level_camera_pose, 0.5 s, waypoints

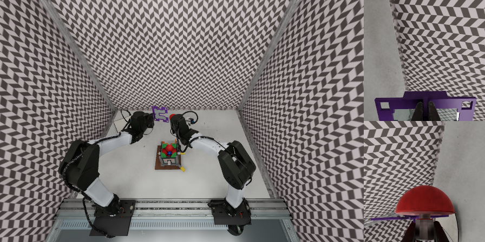R -64 597 501, -35 40 85, 7 91 -40, 18. L -208 601 550, 17 33 93, -3 -94 34, 5. Camera 799, -1 77 63, 100 1 0
R484649375465540585507591460018 L448650388517533593497406534005

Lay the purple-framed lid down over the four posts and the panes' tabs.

R484645377467533588503594466005 L448650388517533593497406534000
